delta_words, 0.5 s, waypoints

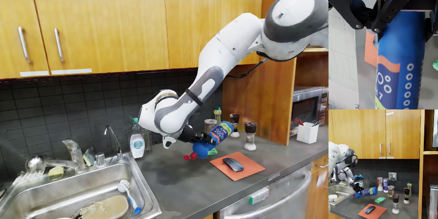R 179 313 663, 83 52 22, -45 37 81, 53. Camera 441, -2 21 98, 100 8 0

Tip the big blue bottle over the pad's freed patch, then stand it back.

R left 3 up 3 near 1 ccw 1 close 40
